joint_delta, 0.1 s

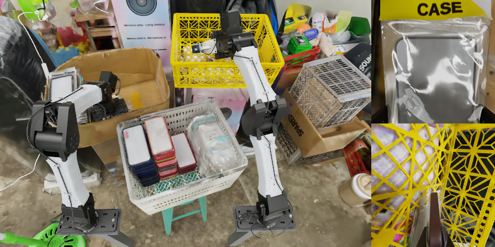R joints 14 138 155 -53 1 -90, 613 -163 966, 79 17 -59, 57 14 81, 14. L joints -7 113 83 -44 -10 -31, 431 287 741, 28 14 -95, 43 -90 -1, 94. Camera -170 -26 1528, 57 -1 -82, -2 -100 0

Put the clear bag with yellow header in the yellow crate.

R498494498486501503526 L500500500501500499480
